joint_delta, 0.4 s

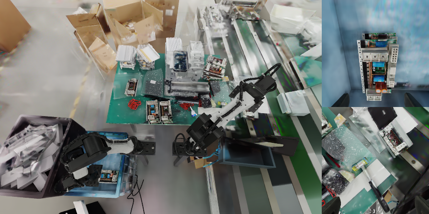R joints -53 76 79 -59 -6 -9, 215 -410 240, 41 -38 -83, -68 -74 0, 94. L joints 123 116 47 -20 0 33, -154 396 -95, -2 2 -100, 100 -2 -2, 68. Camera -185 36 905, 46 -1 -89, 2 -100 2

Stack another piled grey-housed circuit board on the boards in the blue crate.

R500500500500500500501 L480247518192519591501
